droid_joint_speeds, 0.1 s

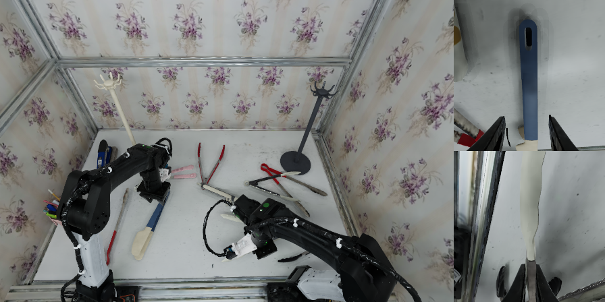R joints 44 73 46 -64 0 -68, 130 -176 78, -1 -1 -100, 93 37 -1, 8. L joints -20 114 86 -70 0 -5, 314 185 64, -14 5 -99, -26 -96 -1, 47. Camera -136 -58 891, 65 -2 -76, -2 -100 2

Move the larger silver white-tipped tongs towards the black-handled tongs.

[-0.01, 0.14, -0.25, 0.31, 0.00, -0.01, 1.00, 0.00, 0.05, -0.18, 0.21, 0.00, -0.05, 0.49]
